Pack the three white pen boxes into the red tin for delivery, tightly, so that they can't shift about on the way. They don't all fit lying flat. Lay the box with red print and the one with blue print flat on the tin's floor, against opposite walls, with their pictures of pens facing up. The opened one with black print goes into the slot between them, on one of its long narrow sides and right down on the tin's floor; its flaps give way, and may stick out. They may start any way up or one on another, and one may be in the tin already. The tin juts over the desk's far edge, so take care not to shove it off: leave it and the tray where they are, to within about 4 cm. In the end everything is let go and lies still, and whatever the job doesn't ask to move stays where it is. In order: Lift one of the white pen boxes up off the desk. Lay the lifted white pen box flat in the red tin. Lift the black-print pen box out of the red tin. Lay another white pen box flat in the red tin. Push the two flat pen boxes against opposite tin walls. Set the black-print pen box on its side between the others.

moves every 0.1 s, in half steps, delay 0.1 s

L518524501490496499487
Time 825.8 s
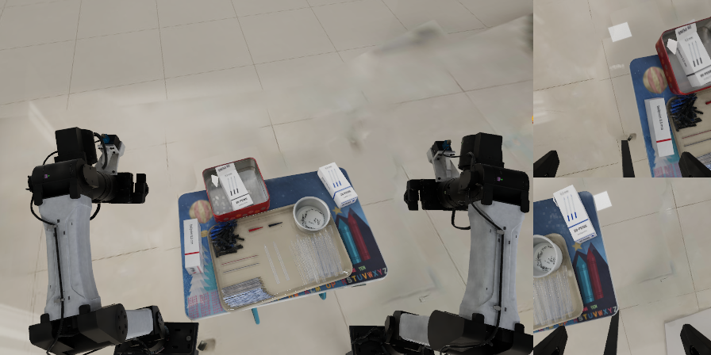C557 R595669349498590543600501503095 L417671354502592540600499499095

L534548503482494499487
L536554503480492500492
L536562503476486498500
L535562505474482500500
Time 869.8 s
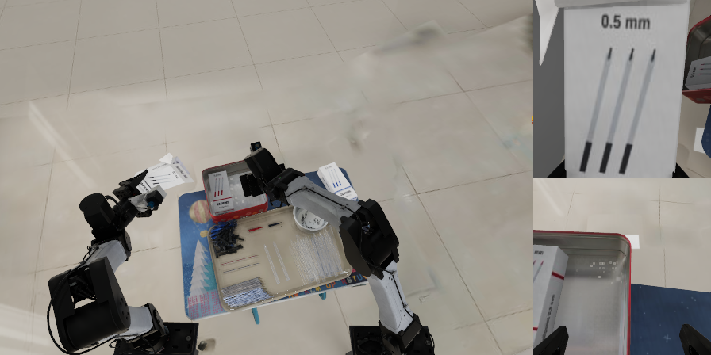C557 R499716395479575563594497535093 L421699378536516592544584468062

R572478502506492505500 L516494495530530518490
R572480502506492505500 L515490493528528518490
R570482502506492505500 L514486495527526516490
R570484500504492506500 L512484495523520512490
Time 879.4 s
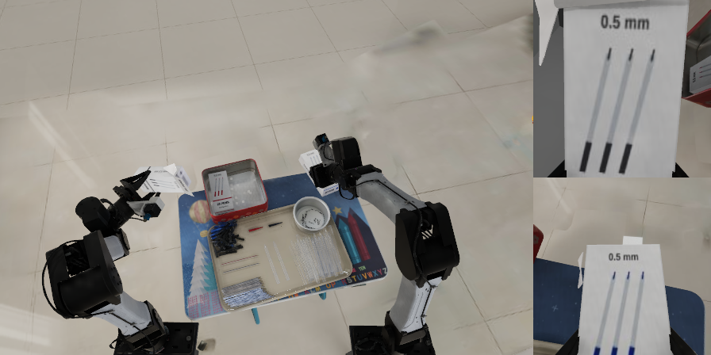C557 R537712401471574560590499544061 L422699378550505587530593478062

R443414509504514502490
R441438509502514500490
R434462505500514500490
R432474502498512498490
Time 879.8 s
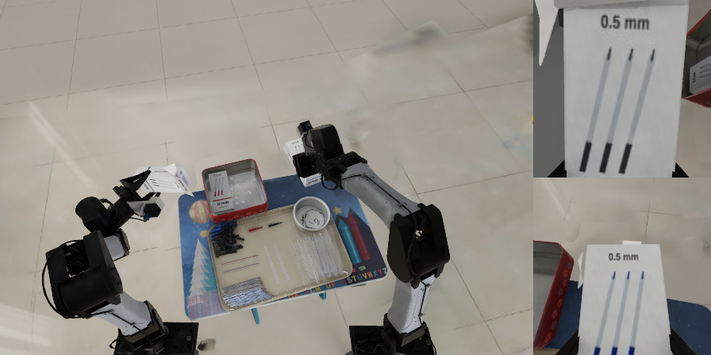C557 R525701403473573563591499541061 L422699378550505587530593478062

R430478500500512500490
R430474502504512502490
R430474504506514502490
R430480502506514502490
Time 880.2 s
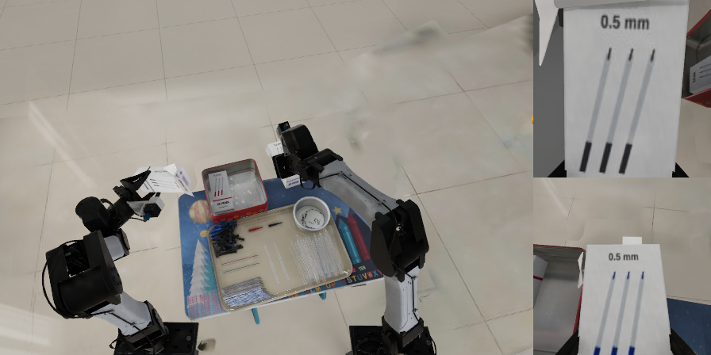C557 R511702401475575561592499539061 L422699378550505587530593478062

R428486502506514502490
R432490500506512502490
R434494497506512502490
R440496497508512503490
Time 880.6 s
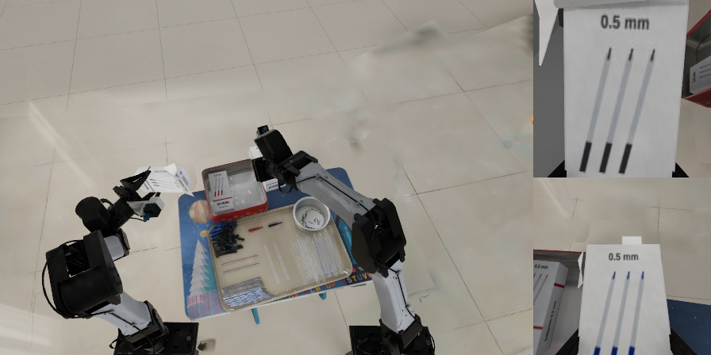C557 R497705399477575562593499537061 L422699378550505587530593478062

R450494498508512503490
R460488501508512503490
R468482507510512503490
R477478510510510503490
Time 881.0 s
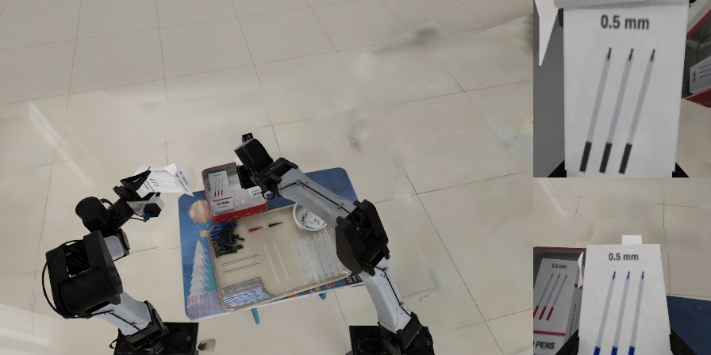C557 R488710397478575562594498535061 L422699378550505587530593478062

R483478509508510503490
R485478509508508503490
R487476509508508501490
R489478509508506501490
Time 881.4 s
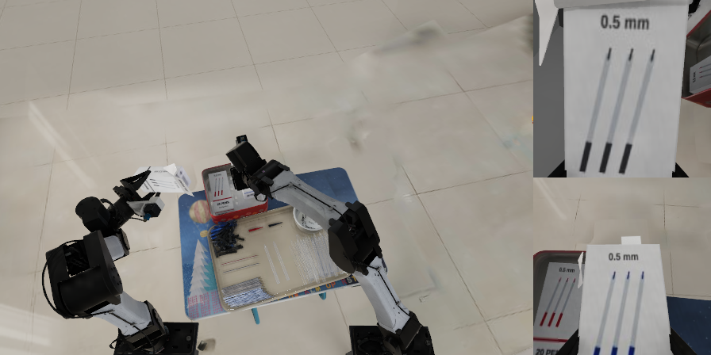C557 R484711397480575563595498533061 L422699378550505587530593478062

R489476509508506501490
R489478507508506501490
R493476509508506501490
R497474510508504503490
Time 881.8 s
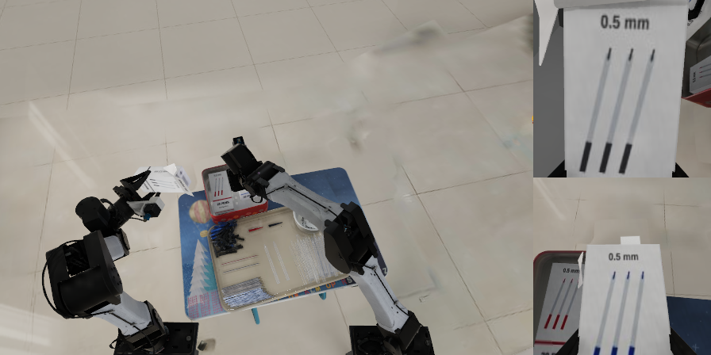C557 R482712396480575563595498532061 L422699378550505587530593478062

R501472510508504503490
R503470512508504503490
R503470512508504503490
R503470512508504503490
R503470512508504503490
R503470512508504503490
R503470512508504503490
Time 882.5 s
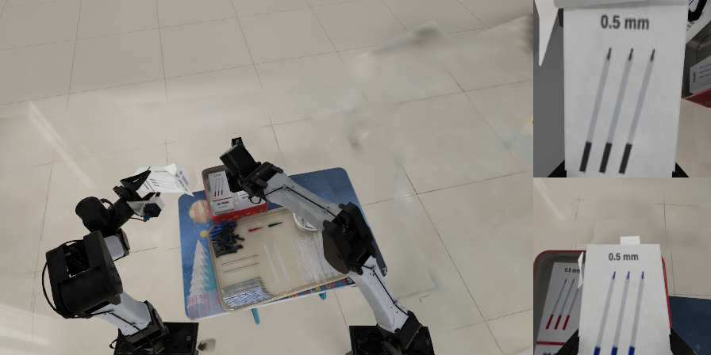C557 R482712396481575564595498532061 L422699378550505587530593478062

R501472510506502504490
R501474510506502504490
R499474508504502504490
R500478506
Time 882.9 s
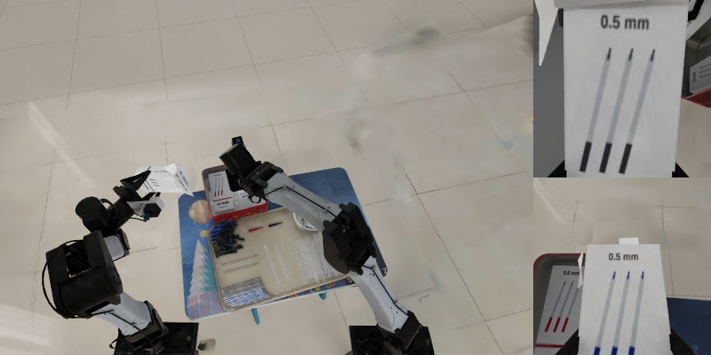C557 R482711397481574565595497531061 L422699378550505587530593478062

R500480506
R502488504
R504490504
R504490502
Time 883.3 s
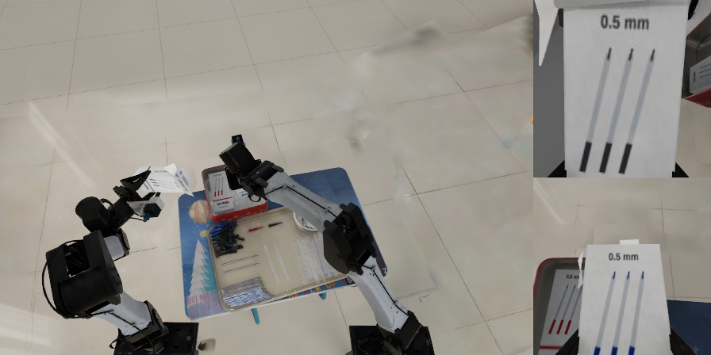C557 R481709397480573565595498531061 L422699378550505587530593478062

R504492502
R504492502
R504492502
R504492502
R504492502
R504492502
R504492502
R504492502
R502492502
R500522502504500502490
R498552502506500502490
R500554502
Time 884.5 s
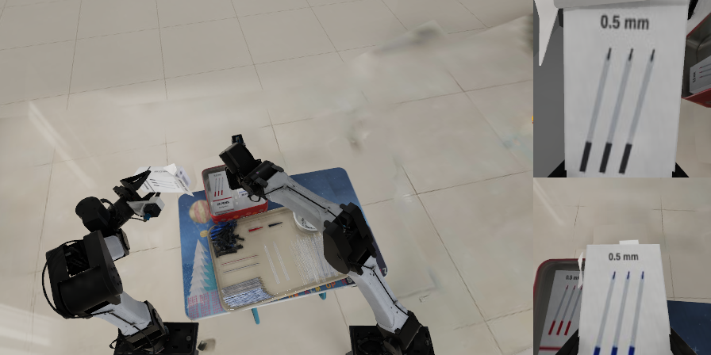C557 R482713397481573566595497530061 L422699378550505587530593478062

R498556502
R491550511511498507490
R491542509508498505490
R494556504506498504490
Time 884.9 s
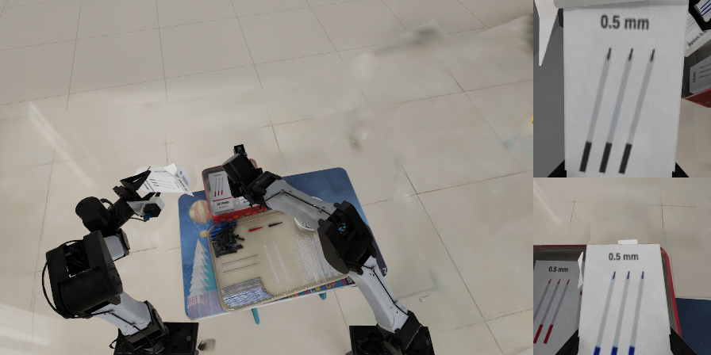C557 R483723397482573566595497530061 L422699378550505587530593478062

R493560507506498504490
R496570502
R500576498
R500572498
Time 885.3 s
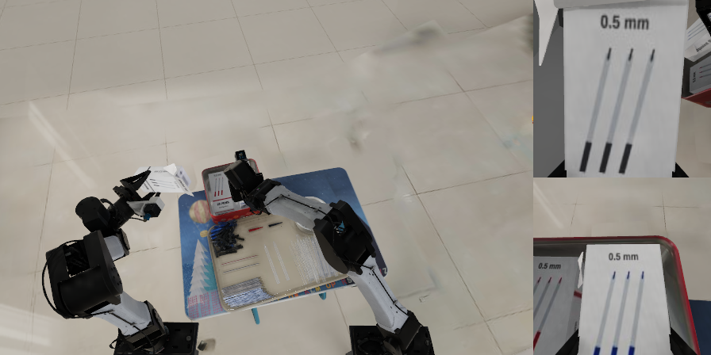C557 R482729397480571568596498529061 L422699378550505587530593478062

R500564498
R500548498
R502540496
R504538494
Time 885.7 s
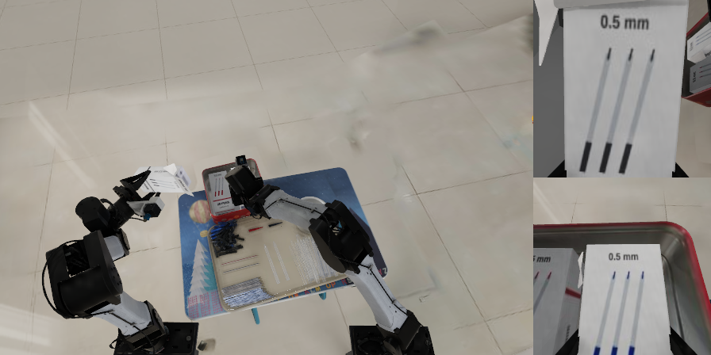C557 R482733397479570569596499529061 L422699378550505587530593478062

R504534494498498494490
R505534494498498494514
R505534494498498494509
R504532494498498494508
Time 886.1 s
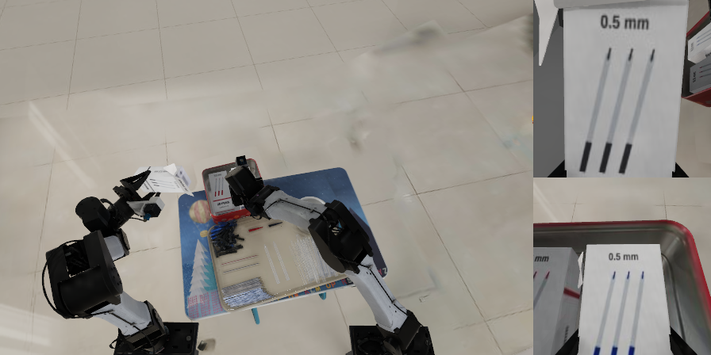C557 R481732398479569570596500529071 L422699378550505587530593478062

R507538491493498493500
R507538489493496493500
R507538489493496493500
R507510489493496493500
R507482489493496493500
R507456489493496493500
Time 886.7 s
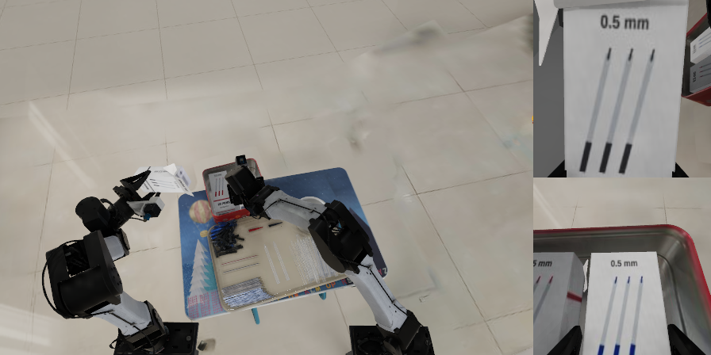C557 R482732398479569570596499529071 L422699378550505587530593478062

R507430489494496495500
R495442486496496496500
R482458481496496496500
R474482480494496495460
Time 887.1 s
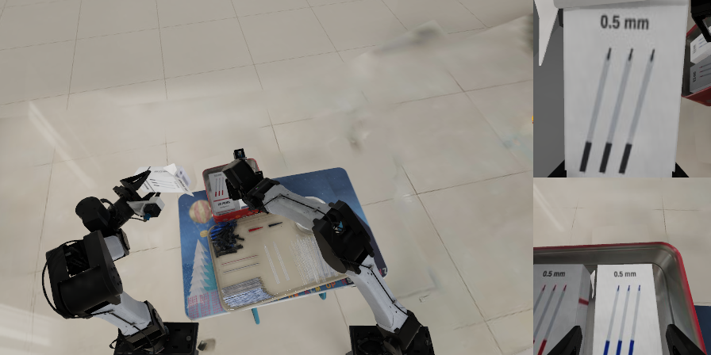C557 R480723399479569570596499529071 L422699378550505587530593478062

R472502474491496493460
R474524474489498493460
R486554475485498489468
R496568478485500487477
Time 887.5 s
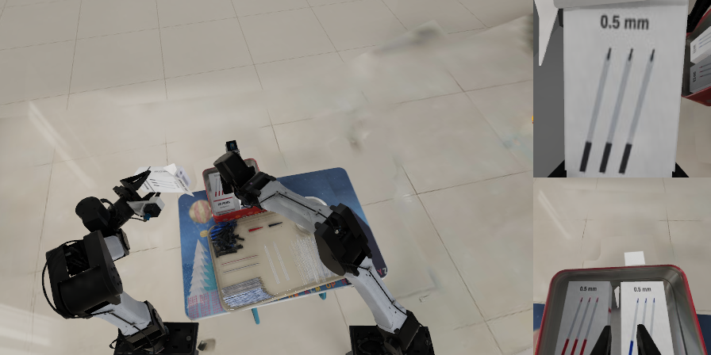C557 R474715398476566571595502530003 L422699378550505587530593478062

R496566480485498487500
R490552481487498489500
R484544481489498491500
R486542481489498491500
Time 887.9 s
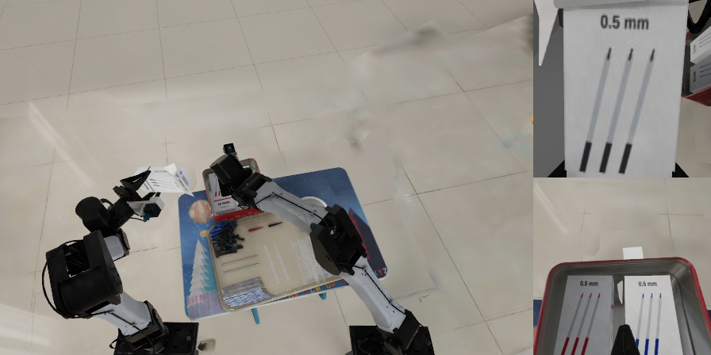C557 R473717397478568570595501530000 L422699378550505587530593478062

R494548480489498491500
R503552484489498489500
R507552485489498489500
R505550486491498489500
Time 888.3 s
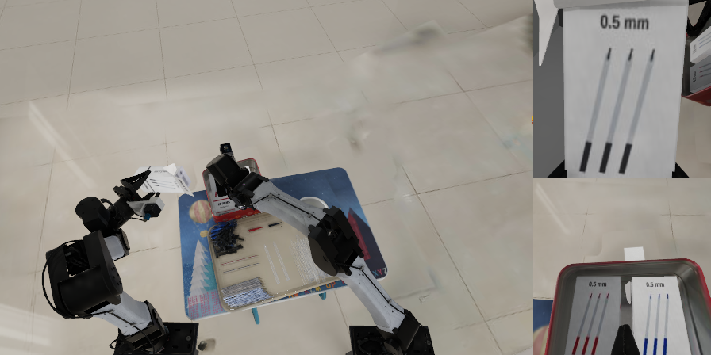C557 R471717397478569569595501530000 L422699378550505587530593478062

R505548488491498491500
R505548488491498491500
R503548488491498491500
R503548488491498491500
R503548488491498491500
R503548488491498491500
R503548488491498491500
R503544488491498493500
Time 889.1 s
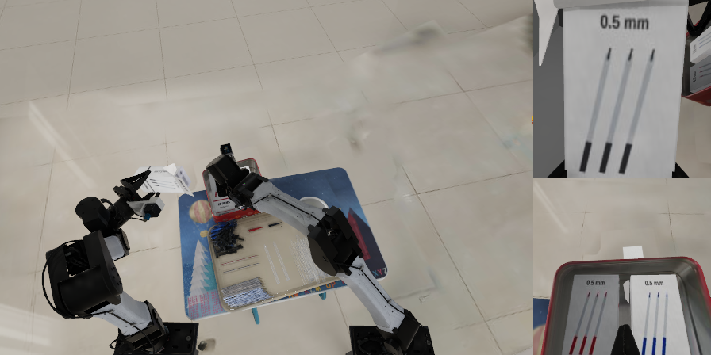C557 R472719396479570568596500530000 L422699378550505587530593478062

R501528488494498495500
R501512492
R500506494
R500504496
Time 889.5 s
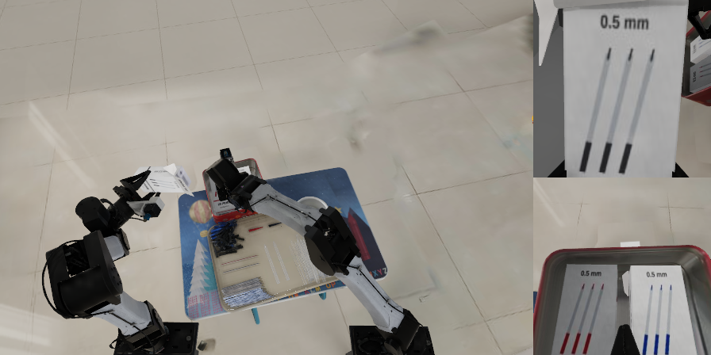C557 R472722396481572567595498530000 L422699378550505587530593478062

R500504496
R500504496
R500504496
R500504496
R500504496
R500504496
R500504496
R500504496
R500504496
R502522494
R503540490
R501554492
R496546496
R488536505503498508500
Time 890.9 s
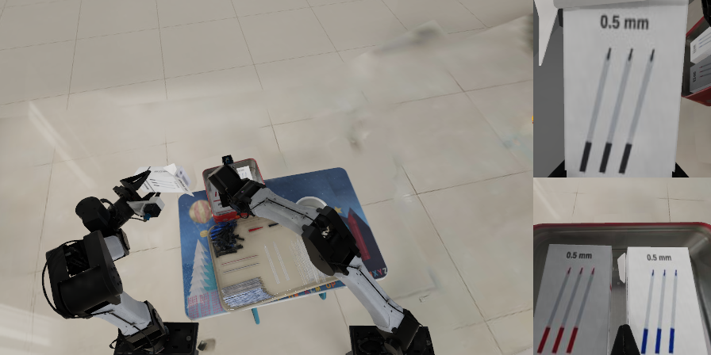C557 R473730394483574565595496530000 L422699378550505587530593478062

R490544505502498506500
R494540502
R498532500
R502528498
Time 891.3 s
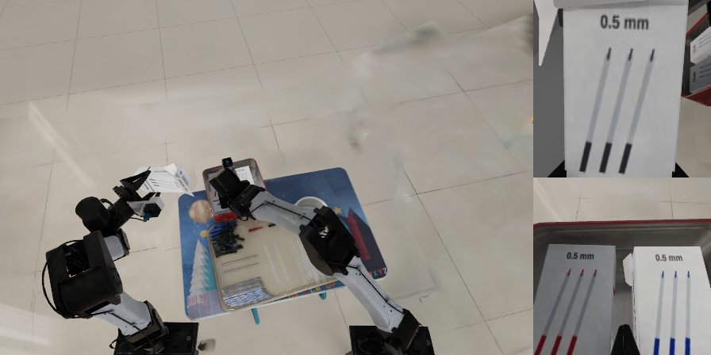C557 R472732395480571567595498530000 L422699378550505587530593478062

R506528498
R510528497496498498515
R512528499496498498515
R516526499496498496527
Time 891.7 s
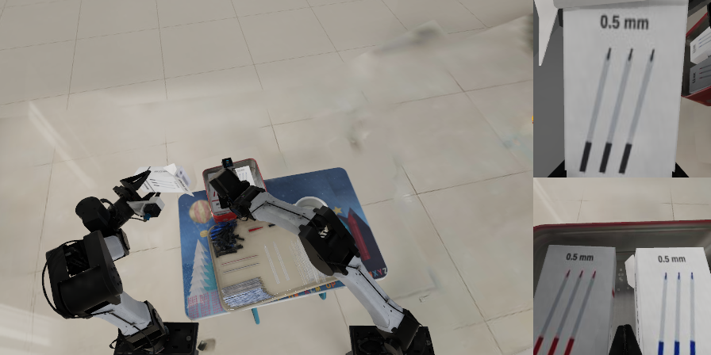C557 R472733395480570568595499530013 L422699378550505587530593478062

R516526495494498496516
R513526491492496497517
R513528487492496495509
R515530485489496493506
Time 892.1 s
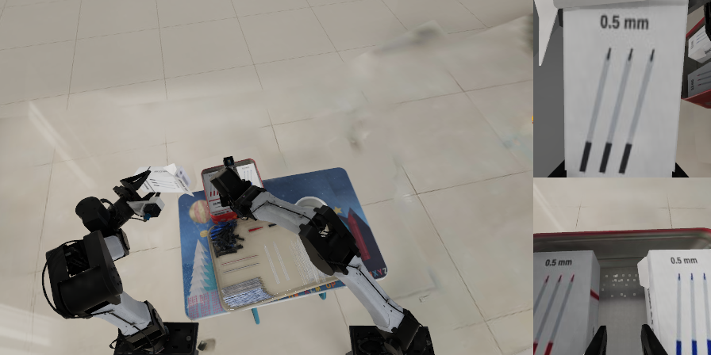C557 R472731397479568570596500528034 L422699378550505587530593478062

R515536485489496493500
R515536485489496493500
R515536485487496493500
R515536485487496493500
R515536485487496493500
R515506483489496493491
R515476485489496493491
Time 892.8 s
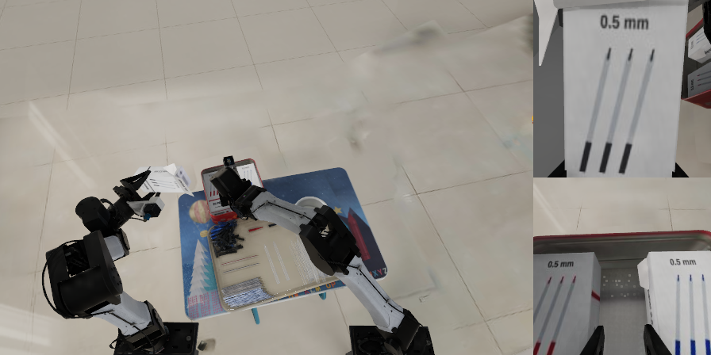C557 R472732397479569570596500529032 L422699378550505587530593478062

R515446485489496493494
R509408493494496496500
R506392498
R509380487500494502540
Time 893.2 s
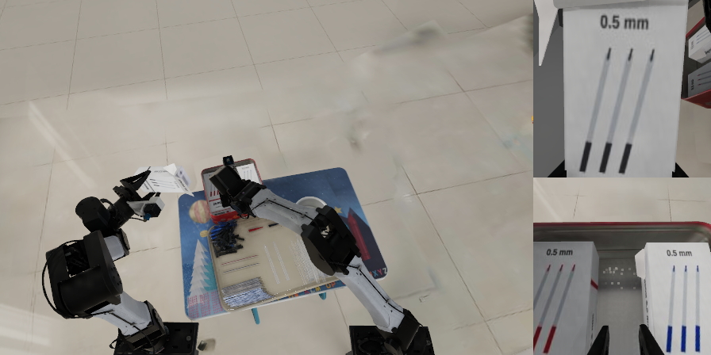C557 R473728395482573566595497530026 L422699378550505587530593478062

R518378470498488502540
R521378462498486502537
R522378452498482504516
R525390442498478502509
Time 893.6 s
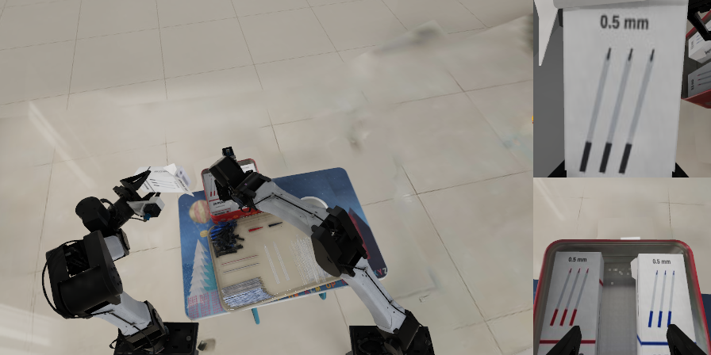C557 R475714392479574564594498533080 L422699378550505587530593478062

R527408434496474500500
R524412430496472500500 L520506498502508502490
R522410430496472502500 L540510497504514504490
R523410432498472502500 L554516496506518505490
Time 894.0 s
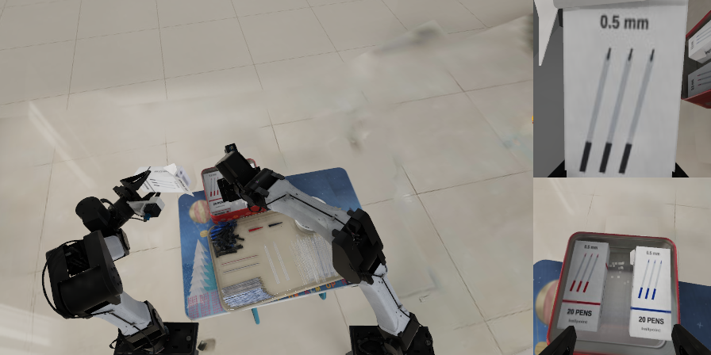C557 R479703383473576559591499542080 L423699378551504586529593478062

R524408430498472502500 L572524494508524505490
R526410428498472500500 L582530491509528507490
R526414428496472500500 L586528491511530507490
R528416427496472500500 L587524489513532509490
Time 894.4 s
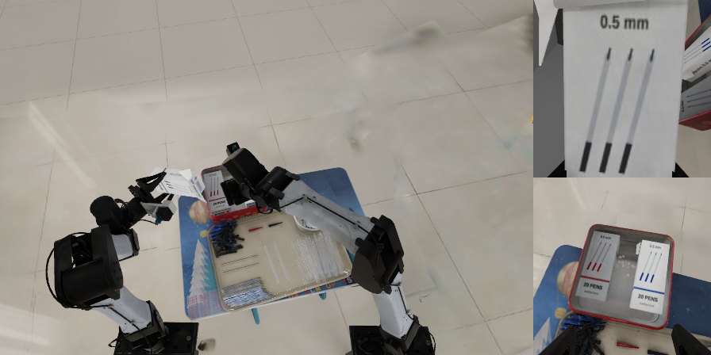C557 R482691374466576555586500552080 L435702377562503579524594478062

R530420425494470498500 L587526489515532509490
R530424425494470498500 L585526487515532509490
R519446436494472498500 L587524489515532511490
R506460451496474500500 L588520491517532511490
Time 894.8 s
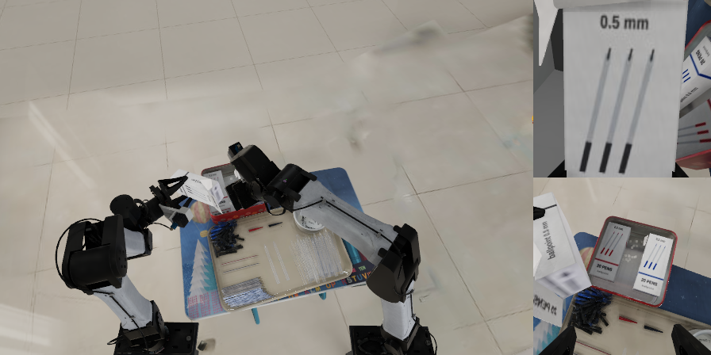C557 R486683365462579548580501561080 L449706375573502568517596479062

R497470464498476502500 L584516493517532511490
R498470474500482504500 L580506496517530509490
R499468482502486506500 L574496496515528509490
R501466486504490506500 L566490497515526507490
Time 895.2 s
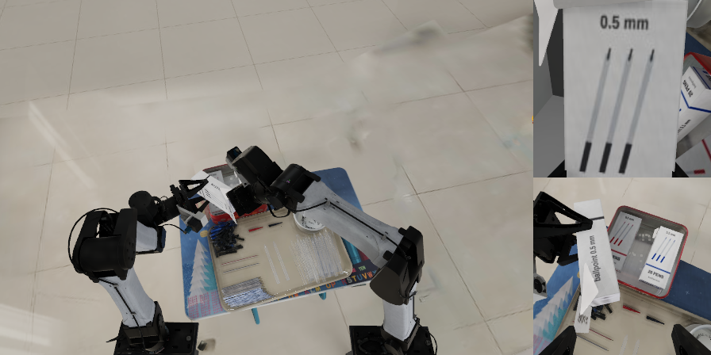C557 R485684363460581544575502566080 L462707374583500556510598485062

R501466488505492508500 L554496498509522507490
R503466488505492508500 L536494497502514504490
R503466488505492508500 L522492498498510504490
R503466488504492506500 L514484497498506502490
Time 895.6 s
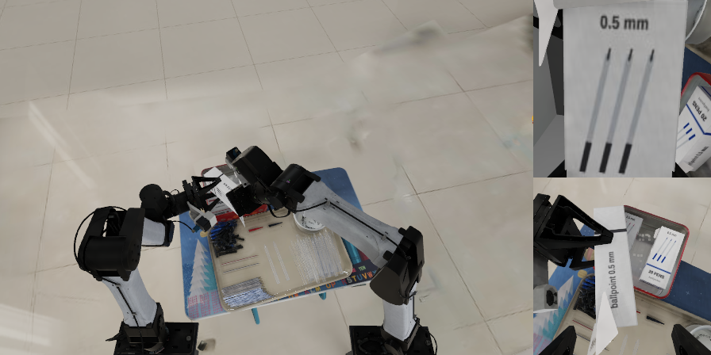C557 R485684363460581544575502566080 L469706374587500549507599488062

R503466490504494506500 L510476497500506502490
R503466490504494506500 L512474497502506502490
R503466490504494506500 L512478497500506502490
R503466490505494508500 L512482497500506500490
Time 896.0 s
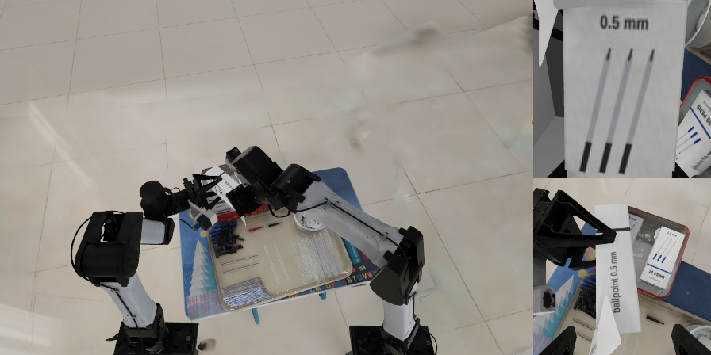C557 R485684363460581543575502566080 L470702374588500548506599488062

R501466490505494508500 L510480497500506500490
R501466490505494508500 L508484497
R503466490505494508500 L508486497
R503466490505494508500 L508490497
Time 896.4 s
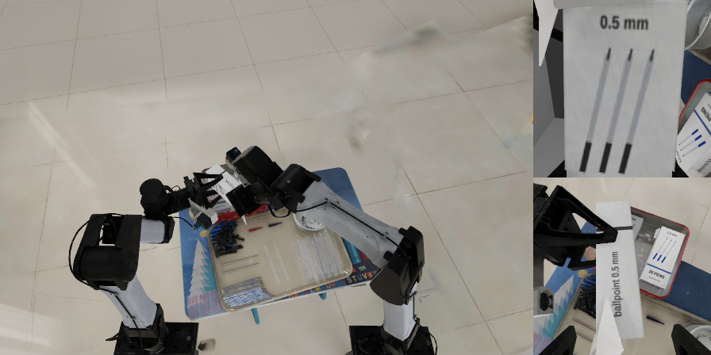C557 R485684363460581543575502566080 L470701374588500547506599488062

R503466490505494508500 L506492498
R503466490504494506500 L506492498
R503466490504494506500 L506492500
R503470492504494506500 L506492500
